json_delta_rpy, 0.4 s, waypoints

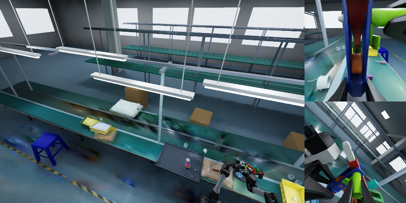R 382 -151 242, 100 -9 1, -7 -70 71, 14. L 423 -150 153, -6 -100 7, -100 6 0, 29. Camera -861 589 1754, 80 25 -54, 30 -95 0

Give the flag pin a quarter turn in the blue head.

{"right": {"position": {"x": 0.7, "y": 0.6, "z": -0.9}, "rotation": {"roll": -1.5, "pitch": 0.3, "yaw": 0.4}, "grip": 0.43}, "left": {"position": {"x": -0.3, "y": 0.1, "z": 0.0}, "rotation": {"roll": 0.0, "pitch": -0.1, "yaw": -0.1}, "grip": 0.61}}
